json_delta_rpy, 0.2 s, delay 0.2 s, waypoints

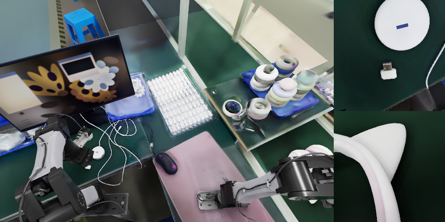R 20 -686 28, 26 -57 -78, -96 -10 -25, 14. L 164 338 88, 1 0 -100, -27 -96 0, 77. Camera -110 -28 834, 57 -1 -82, -3 -100 -1

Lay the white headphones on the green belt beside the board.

{"right": {"position": {"x": 0.2, "y": 6.0, "z": -4.0}, "rotation": {"roll": 2.0, "pitch": 0.4, "yaw": 0.2}, "grip": 0.58}, "left": {"position": {"x": 0.2, "y": 5.0, "z": -25.0}, "rotation": {"roll": -0.2, "pitch": 0.5, "yaw": 4.1}, "grip": 0.65}}
